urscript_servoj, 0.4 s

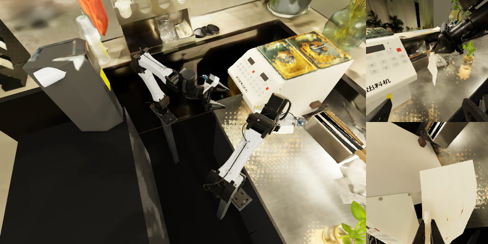R joints 13 57 77 -59 2 70, 269 -253 333, 77 15 -62, -51 -46 -73, 9. L joints -76 66 55 5 -23 0, 157 -56 354, 59 -80 -9, -81 -59 -5, 95. Camera -306 -462 1058, 28 49 -82, 80 -60 -8
servoj([0.2303, 0.9877, 1.3370, -1.0216, 0.0282, 1.2293]) # right
rq_move(232) # right
servoj([-1.3293, 1.1533, 0.9566, 0.0929, -0.3949, 0.0037]) # left
rq_move(0) # left

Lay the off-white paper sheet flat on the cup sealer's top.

servoj([0.3435, 0.8847, 1.4150, -1.0557, 0.0235, 1.3850]) # right
rq_move(255) # right
servoj([-1.4442, 1.2142, 0.9051, 0.2729, -0.4878, -0.0030]) # left
